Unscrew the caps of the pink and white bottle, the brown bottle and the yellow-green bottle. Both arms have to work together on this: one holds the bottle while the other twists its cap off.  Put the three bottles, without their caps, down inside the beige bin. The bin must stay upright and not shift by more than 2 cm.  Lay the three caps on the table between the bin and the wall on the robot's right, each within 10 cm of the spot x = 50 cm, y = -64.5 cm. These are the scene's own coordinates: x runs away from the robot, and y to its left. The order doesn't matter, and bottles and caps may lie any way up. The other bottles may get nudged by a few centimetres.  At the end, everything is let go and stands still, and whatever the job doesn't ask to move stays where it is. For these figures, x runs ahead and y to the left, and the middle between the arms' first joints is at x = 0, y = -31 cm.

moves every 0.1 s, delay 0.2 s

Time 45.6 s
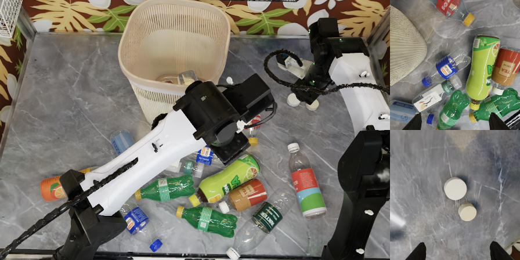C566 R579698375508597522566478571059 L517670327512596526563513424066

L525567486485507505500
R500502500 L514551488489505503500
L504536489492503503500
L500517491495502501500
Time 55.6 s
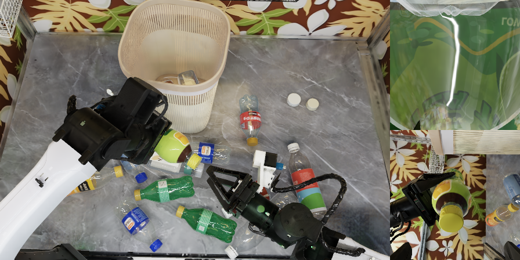C566 R509665305420501560506600506086 L482669329529587540553451569057

R481485514502499504500
R481478515503499506500
R484475514504499507500
R487478512504499507500
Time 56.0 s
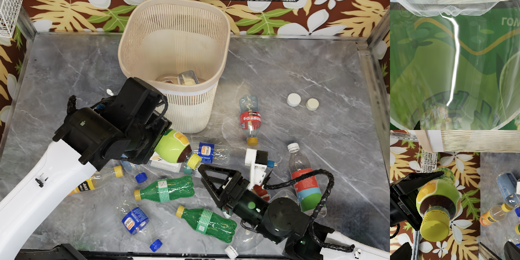C566 R505669308420505560509599504086 L482669329529587540553451569057

R489482511503500506500
R492483508503500505490
R495482506503500505490
R497482505503500505484
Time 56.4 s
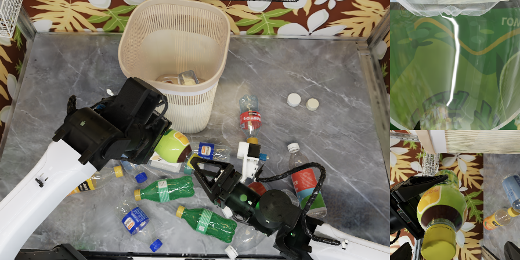C566 R501668311420504560508600505084 L482669329529587540553451569057

R497483505503500505490
R497484505502500505484
R497485505502500505489
R497487503502500504484
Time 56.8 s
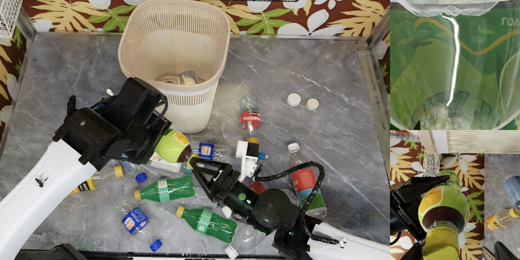C566 R501667311420503560508600505064 L482669329529587540553451569057

R498492501501499502490
R499497500500499501460
R499499500500500500460
R500500500500500500471
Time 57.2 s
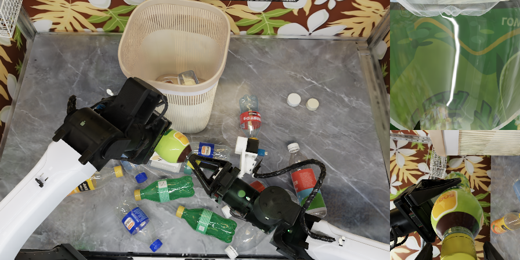C566 R500663312420499560504600507046 L482669329529587540553451569057

R500499500500500501473
R499499500500500501473
R499499500500500501473
R500499500508500495490
R500499500516501489490
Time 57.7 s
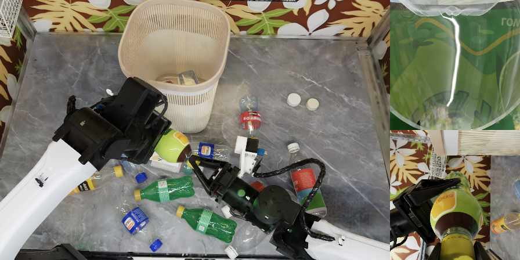C566 R500663312420499560504600507028 L482669329529587540553451569057

R500499500532501478490
R500499500544502469490
R500499500556502460490
R500499500563503455490
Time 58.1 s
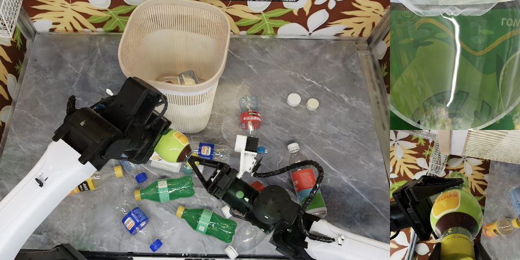C566 R500664312420499560516596523028 L482669329529587540553451569057

R501499499568503452490
R502498498570503450490
R503498497570503450490
R504498497569503451490
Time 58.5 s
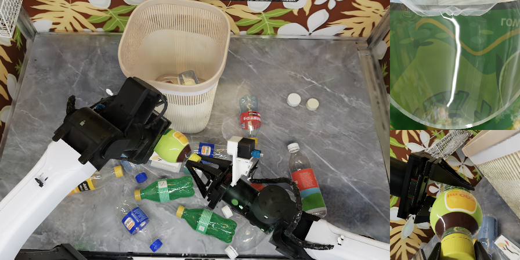C566 R500664312420499560546563563028 L482669329529587540553451569057

R505498496567503453490
R506497495564502455490 L502500500
R508497493556502461490 L503500499
R510498492549501466490 L503500499
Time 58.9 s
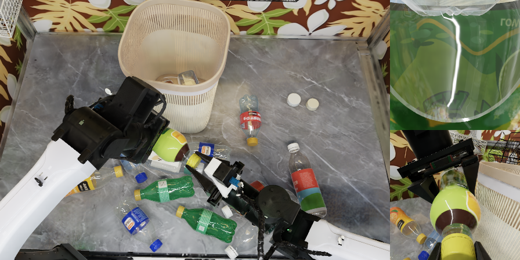C566 R500665312420500560559477578028 L481669329527587540553451570057

R512499490538501474490 L502500499
R513500489530500479490
R514501489519500487490 L498500501
R513502489511500492490 L497501501
